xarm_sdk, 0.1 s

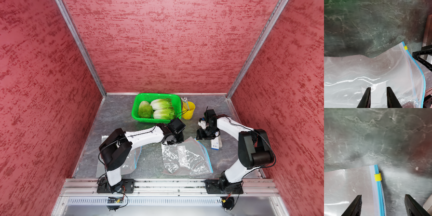R 281 -224 54, 3 21 -98, 13 -97 -20, 59. L 245 -65 99, 20 -44 -88, -1 -89 45, 23. Camera -120 49 882, 63 0 -78, 0 -100 1
right.set_servo_cartesian([280.8, -224.1, 54.1, -168.3, -3.0, 7.2])
right.set_gripper_position(538)
left.set_servo_cartesian([244.6, -64.7, 99.4, 153.0, -10.6, 4.9])
left.set_gripper_position(211)

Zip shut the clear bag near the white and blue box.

right.set_servo_cartesian([282.9, -223.2, 56.7, -168.1, -3.9, 7.6])
left.set_servo_cartesian([244.0, -64.1, 96.2, 153.3, -10.1, 4.9])
left.set_gripper_position(219)
